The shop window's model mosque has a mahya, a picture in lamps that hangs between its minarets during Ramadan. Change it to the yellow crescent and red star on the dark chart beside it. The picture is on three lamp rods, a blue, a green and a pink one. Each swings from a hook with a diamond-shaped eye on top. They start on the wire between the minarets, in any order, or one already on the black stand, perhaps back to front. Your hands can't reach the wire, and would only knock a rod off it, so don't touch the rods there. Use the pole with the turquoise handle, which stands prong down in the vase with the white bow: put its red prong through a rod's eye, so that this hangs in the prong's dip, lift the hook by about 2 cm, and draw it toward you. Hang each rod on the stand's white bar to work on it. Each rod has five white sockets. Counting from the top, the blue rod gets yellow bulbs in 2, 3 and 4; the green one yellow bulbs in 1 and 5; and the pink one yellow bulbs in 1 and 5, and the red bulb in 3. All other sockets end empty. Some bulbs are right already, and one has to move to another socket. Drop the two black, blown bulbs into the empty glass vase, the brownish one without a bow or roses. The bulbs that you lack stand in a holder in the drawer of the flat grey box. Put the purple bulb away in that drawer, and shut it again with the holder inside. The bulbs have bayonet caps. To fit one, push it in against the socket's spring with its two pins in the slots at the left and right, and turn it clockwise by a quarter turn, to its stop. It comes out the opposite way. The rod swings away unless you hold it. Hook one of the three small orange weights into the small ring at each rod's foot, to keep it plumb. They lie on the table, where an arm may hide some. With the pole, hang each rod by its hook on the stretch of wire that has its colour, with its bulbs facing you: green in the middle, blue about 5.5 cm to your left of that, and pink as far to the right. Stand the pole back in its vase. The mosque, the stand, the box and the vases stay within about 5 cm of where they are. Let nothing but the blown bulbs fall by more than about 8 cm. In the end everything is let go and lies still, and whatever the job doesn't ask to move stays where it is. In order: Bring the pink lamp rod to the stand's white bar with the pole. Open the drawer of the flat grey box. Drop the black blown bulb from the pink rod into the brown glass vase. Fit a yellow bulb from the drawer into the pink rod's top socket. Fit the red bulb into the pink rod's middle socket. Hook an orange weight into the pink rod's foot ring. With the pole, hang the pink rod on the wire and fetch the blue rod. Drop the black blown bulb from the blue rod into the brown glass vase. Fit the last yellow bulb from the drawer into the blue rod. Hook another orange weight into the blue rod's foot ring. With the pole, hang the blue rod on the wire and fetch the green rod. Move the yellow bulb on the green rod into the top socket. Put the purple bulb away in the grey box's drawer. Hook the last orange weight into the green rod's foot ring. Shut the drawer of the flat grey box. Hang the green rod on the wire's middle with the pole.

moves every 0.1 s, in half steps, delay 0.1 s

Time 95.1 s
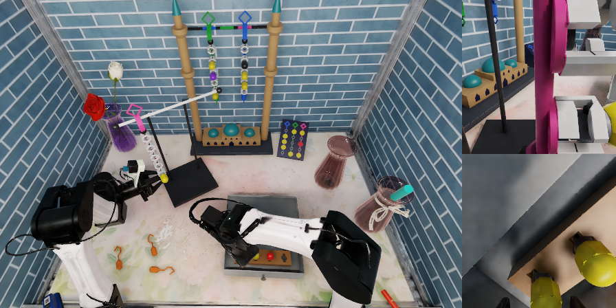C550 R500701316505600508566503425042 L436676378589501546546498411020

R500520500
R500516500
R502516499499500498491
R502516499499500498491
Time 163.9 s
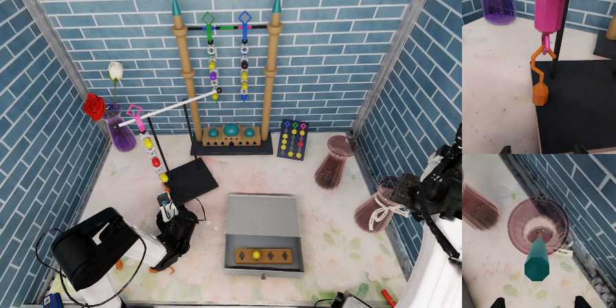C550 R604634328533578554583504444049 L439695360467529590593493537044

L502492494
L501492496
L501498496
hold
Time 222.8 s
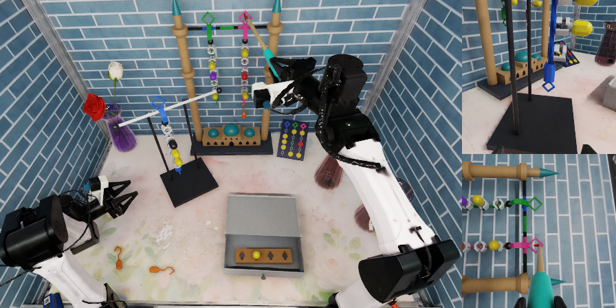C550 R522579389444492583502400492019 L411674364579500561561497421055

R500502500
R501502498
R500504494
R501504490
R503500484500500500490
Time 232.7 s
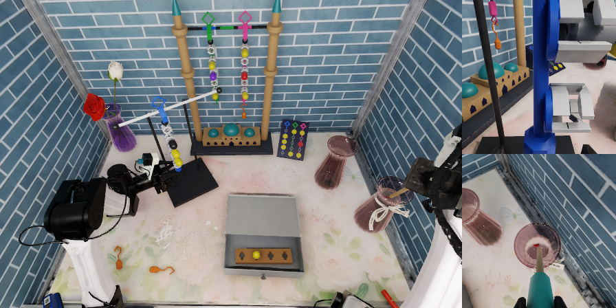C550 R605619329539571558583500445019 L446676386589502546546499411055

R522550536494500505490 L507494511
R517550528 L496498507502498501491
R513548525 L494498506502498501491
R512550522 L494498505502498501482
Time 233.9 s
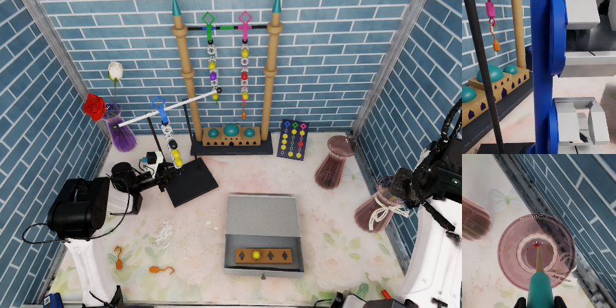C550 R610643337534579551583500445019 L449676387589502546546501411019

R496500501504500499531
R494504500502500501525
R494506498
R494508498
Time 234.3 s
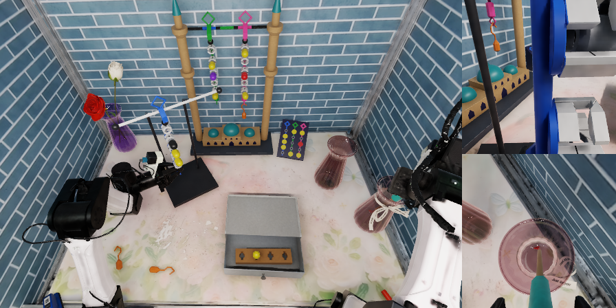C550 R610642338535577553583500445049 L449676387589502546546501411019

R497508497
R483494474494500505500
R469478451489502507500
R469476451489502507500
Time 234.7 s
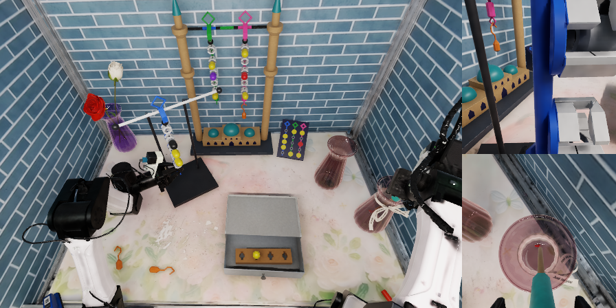C550 R609643336534579552583500445049 L449676387589502546546501411019

R473456446492510506500
R476450442494516505500
R463440457501518504500
R450434472506516502500
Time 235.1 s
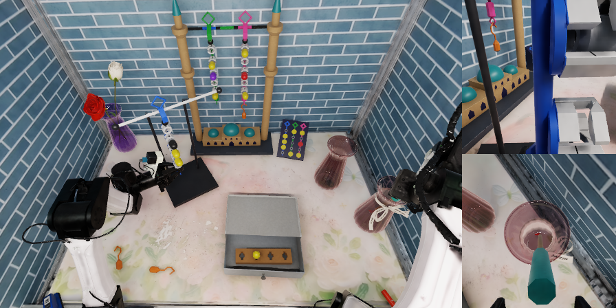C550 R605635331535579550581501442049 L449676387589502546546501411019

R453448484506512502500
R449464495509510505500
R444478506512506508500
R432478517516502509500
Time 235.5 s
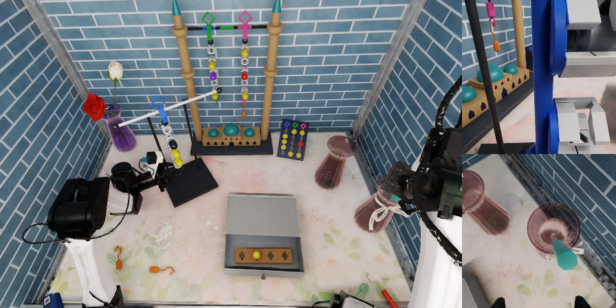C550 R595627331534576555581506442049 L449676387589502546546501411019

R452480513513504506500
R454486513515504507500
R450490520519504508500
R433494528522498511500
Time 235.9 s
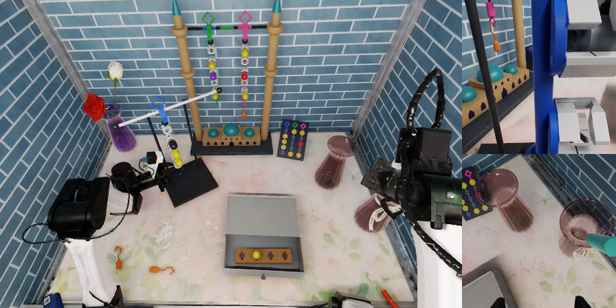C550 R584625334528573562583514446049 L449676387589502546546501411019

R456494522519502508500
R459492525519504508500
R451490531520502508500
R433492534524496511500
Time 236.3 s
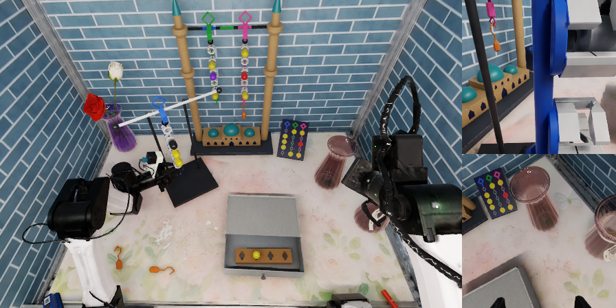C550 R572625337520569570585523453049 L449676387589502546546501411019

R451490531520498508500
R453488530522500511500
R446486532524500511500
R429488533526496512500
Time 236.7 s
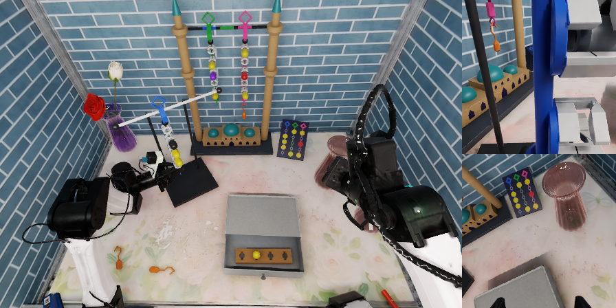C550 R561625340511564576586532461049 L449676387589502546546501411019

R445486529522498511500
R448484532522500511500
R442484533523500513500
R427488534525496514500
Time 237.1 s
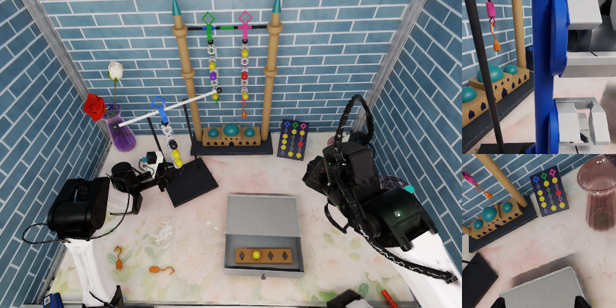C550 R549626343502557582587540470049 L449676387589502546546501411019

R445488531519498512500
R446484534521500513500
R439482536523498513500
R420490536525494514500
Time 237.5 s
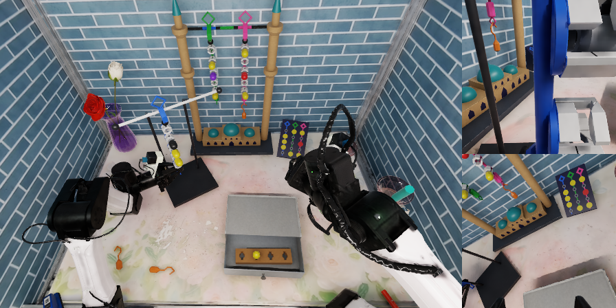C550 R538625346493549587585549479049 L449676387589502546546501411019

R437490535520496510500
R437486535522498511500
R433482536525496514500
R419486534526494516500
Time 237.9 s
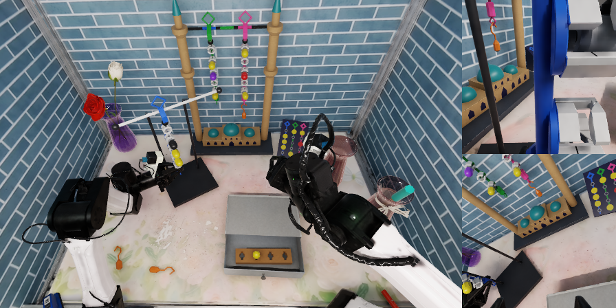C550 R526626349484541590583555489049 L449676387589502546546501411019

R441488530521496513500
R438482531521496513500
R434478532524496516500
R415484531526492516500
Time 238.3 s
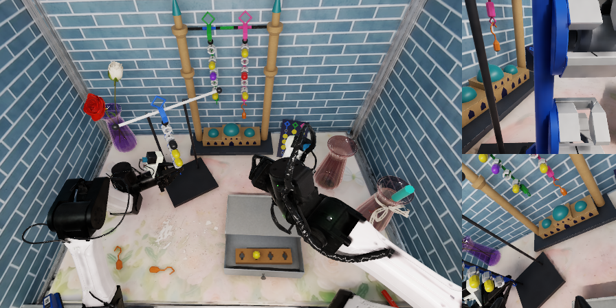C550 R514626352476532592579561499049 L449676387589502546546501411019

R440492526520496510500
R439488528520496510500
R435480528523496513500
R420486530525492514500
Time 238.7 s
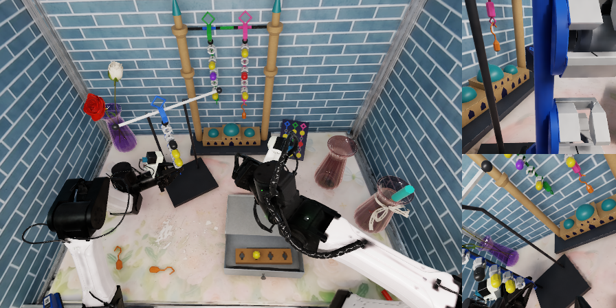C550 R503626354469523592575566509049 L449676387589502546546501411019

R412498530526490512500
R413498530526490512500
R412492528527490514500
R415496526525490514500
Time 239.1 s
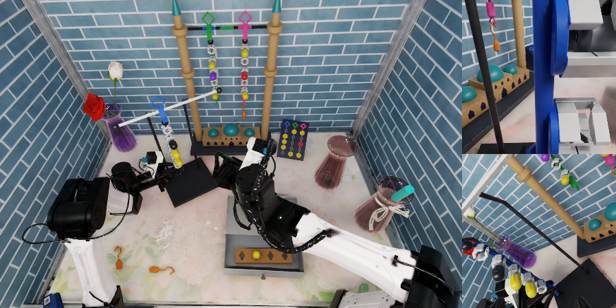C550 R489629358463513592570569519049 L449676387589502546546501411019

R415504526522490511500
R415510526519490508500
R437496521517492507500
R437488523515494507500
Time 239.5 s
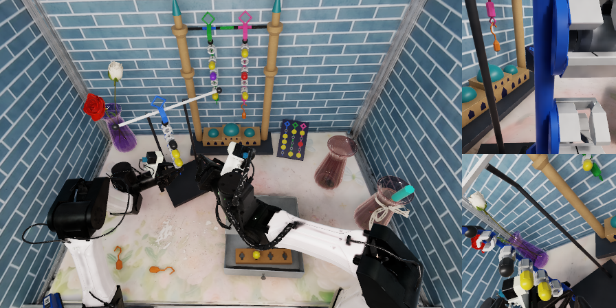C550 R477635362458507590567569526049 L449676387589502546546501411019

R439480523515496507500
R433486528511496503500
R446500521508496500500
R454496520506498500500
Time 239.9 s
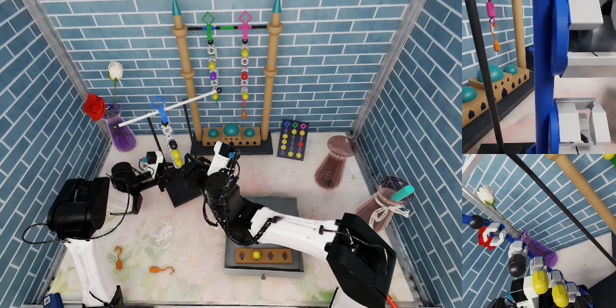C550 R468637364455503589565570530049 L449676387589502546546501411020

R459488519508498502500
R459480519508498502500
R464484516508498502500
R469490513506500500500
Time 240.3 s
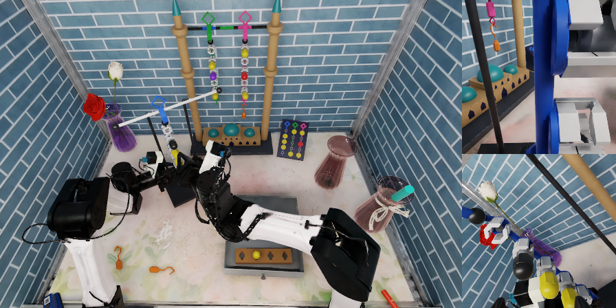C550 R462637366454502589564570532049 L449676387589502546546501411020

R471492512
R471492512
R475492513
R479494514
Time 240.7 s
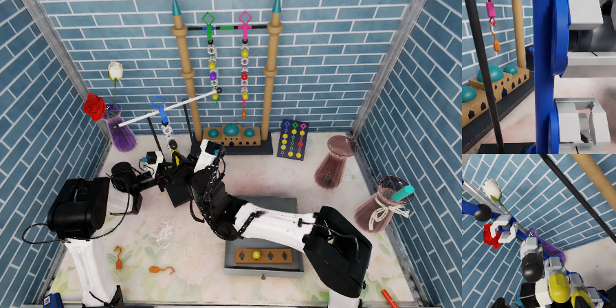C550 R459636367453500588563570533049 L449676387589502546546501411020

R481496513504500499500
R484498512
R487498509
R489496509
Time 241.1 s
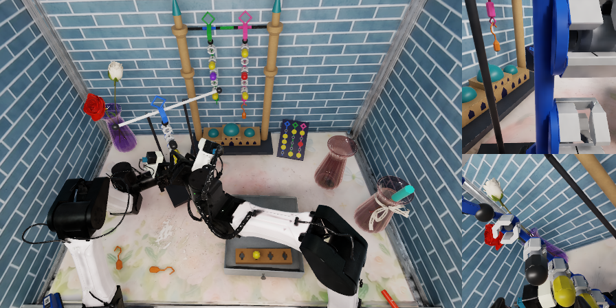C550 R457636368453500588563570533049 L449676387589502546546501411020

R489494509
R489494509
R489494509
R492496506
R497498503
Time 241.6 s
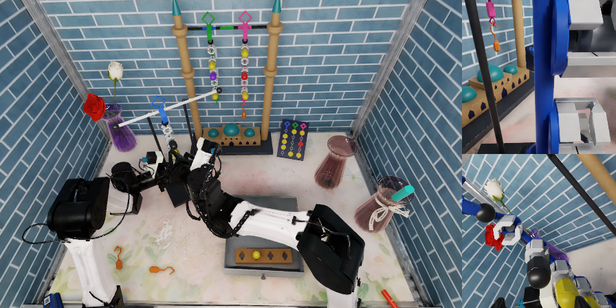C550 R456636368453499588563570534049 L449676387589502546546501411020

R499496502
hold
hold
hold
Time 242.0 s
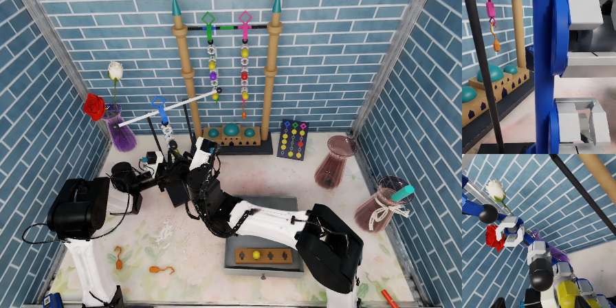C550 R456635369453499588563569535049 L449676387589502546546501411020

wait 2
R492506514496498501500
R482512526493494502500
R479512535494494500500
R480518538492494498500
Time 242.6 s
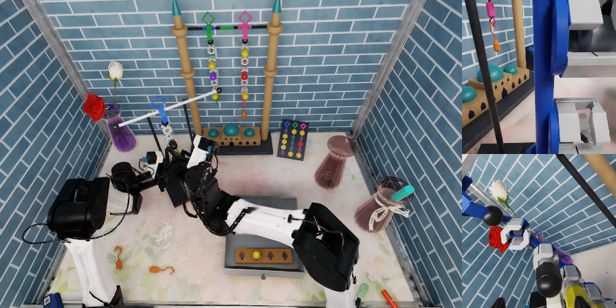C550 R454634370452497588562570536049 L449676387589502546546501411020

R485514542494498498500
R483508541
R490508526
R496512513
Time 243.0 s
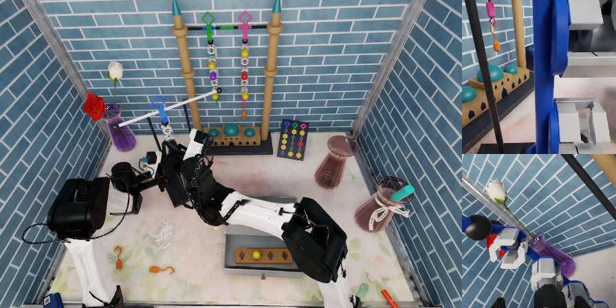C550 R450634376451497587561571536049 L449676387589502546546501411020

R503514505494500498500
R503512505
R503512505494500498491
R503512505494500498491
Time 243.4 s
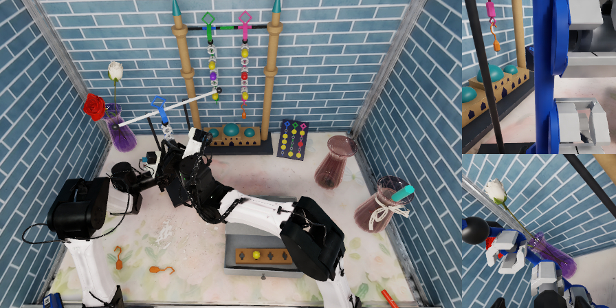C550 R450635377451498587561571536047 L449676387589502546546501411020

R503510505496500499482
R503506503498500499482
R501502502498500499482
R500502500500500500483
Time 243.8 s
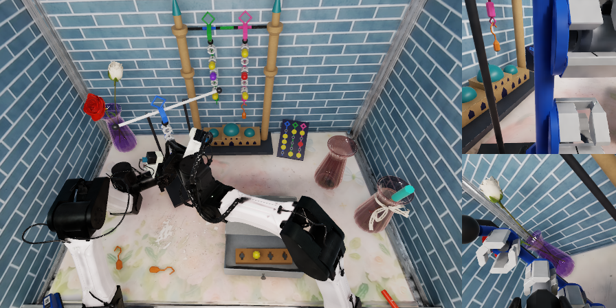C550 R450636378451500587561571534024 L449676387589502546546501411020

R500500500500500500485
R500500500500500500486
R500500500500500500491
R500500500500500500491
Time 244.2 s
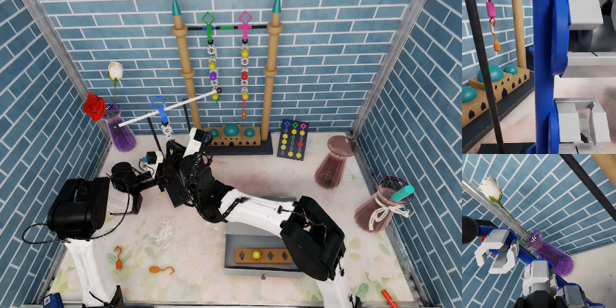C550 R450636378451500587561571534021 L449676387589502546546501411020

R496502507500500500491
R492502512
R489502515
R491500516
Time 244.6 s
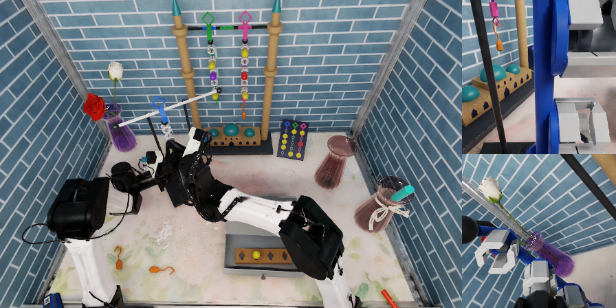C550 R450636378451500587561571534021 L448676388588502548548501412020

R493502515 L504500495
R497502511 L506502495
R500504508523500459490 L506502494
R500504508545502420490 L506502494
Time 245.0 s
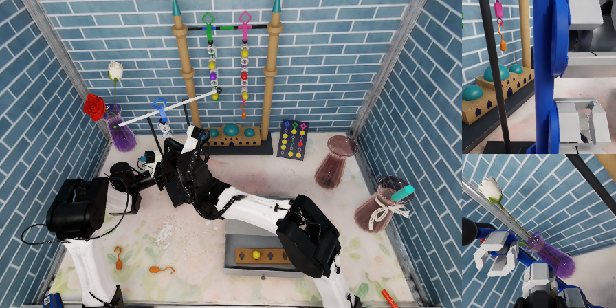C550 R449635380451500587562570535021 L447676388587502549549500413019

R500504506565502384490 L506502494
R500504506574504366490 L506502494
R500504506581504357490 L506502494
R500504506583504352490 L506502494
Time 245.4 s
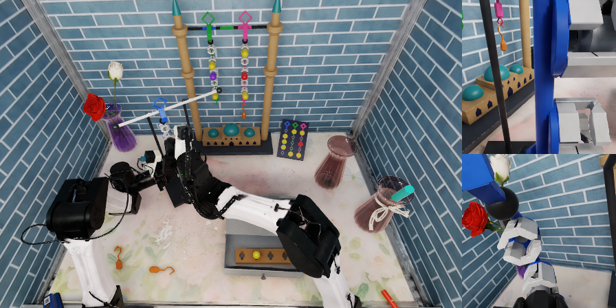C550 R449636380451500587585522548021 L447676388587502549549500413019

R500504506583504350490 L506502495
R498502506583504350490 L506502495
R500504506560504391490 L506502495
R503504505536504431490 L506502495
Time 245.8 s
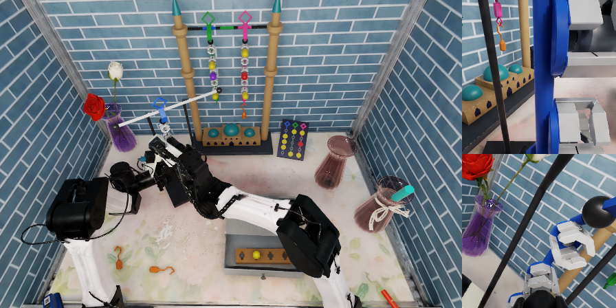C550 R449636380451499587573446541021 L447676388587502549549500413019

R504504499517504463490 L506502495
R508506494506506479490 L504502495
R512506489502506488490 L503502497
R512508481496506493490 L503502497
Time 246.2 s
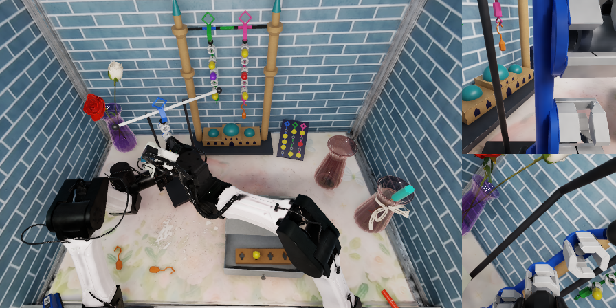C550 R450636380452500588561428533021 L447676388587502548548500413019

R515510477493506496490
R518512476490506497490
R518496476494506500490
R518478476499504502490 L497498503
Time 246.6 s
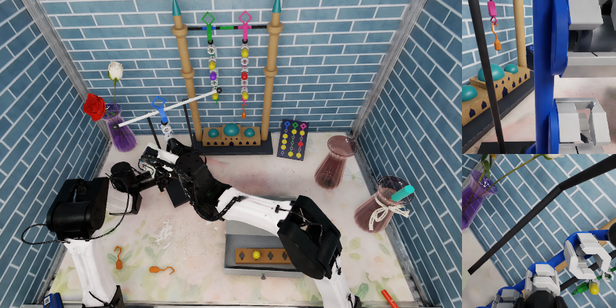C550 R451636379454501589561427532021 L448676387589502546546500411019

R515482471504502501490 L496498505
R514486467508498502490 L496498505
R516492467508496500490 L496498505
R514498469506496500490 L494500506
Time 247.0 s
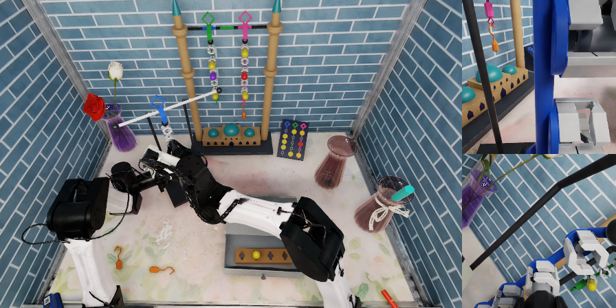C550 R452636377454499589561427531021 L449676387589502545545501411019

R513502472502494499490 L491502508499494498490
R510506474 L491502508498494499490
R513504472497496495490 L491502508496494499490
R516504474497496495490 L491502508496494499490
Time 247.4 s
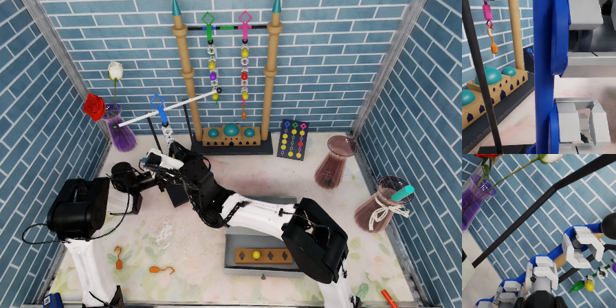C550 R453636376453497588562427530021 L449676387589501545545503411019

R518504474495496494490 L491502508496494499490
R515502477497498495490 L491502508496496499490
R512502481 L494502506
R509498484 L496502505
